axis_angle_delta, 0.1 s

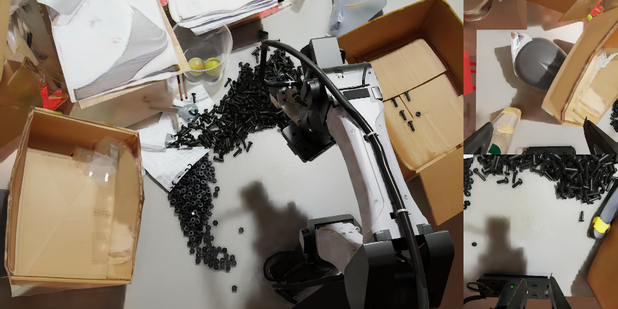R 165 -294 148, 8 3 -100, 5 -100 -3, 21. L 269 274 304, 43 -2 -90, -1 -100 2, 92. Camera -14 -18 932, 29 -19 -94, -55 -84 0

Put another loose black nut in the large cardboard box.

right position: -0.1 3.0 -0.8; rotation: 0.31 -0.80 -0.52 1.7; gripper: 2.0
left position: 0.0 0.0 0.0; rotation: -0.24 -0.97 0.05 0.1; gripper: 9.2
